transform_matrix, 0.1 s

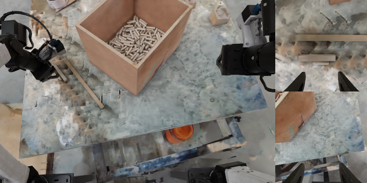R 292 -271 314, 46 1 -89, 0 -100 -2, 60. L 414 290 67, 21 -27 -94, -79 -61 0, 56. Camera 45 -10 741, 37 -4 -93, -4 -100 2
right matrix: 0.888 -0.005 0.461 0.292 -0.013 -1.000 0.015 -0.271 0.460 -0.019 -0.888 0.314; gripper: 0.060
left matrix: 0.575 -0.791 0.207 0.414 -0.744 -0.611 -0.268 0.290 0.339 0.000 -0.941 0.067; gripper: 0.056

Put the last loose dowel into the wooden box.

right matrix: 0.888 -0.004 0.459 0.292 -0.013 -1.000 0.015 -0.271 0.459 -0.019 -0.888 0.314
left matrix: 0.589 -0.786 0.187 0.412 -0.743 -0.618 -0.257 0.296 0.318 0.012 -0.948 0.059
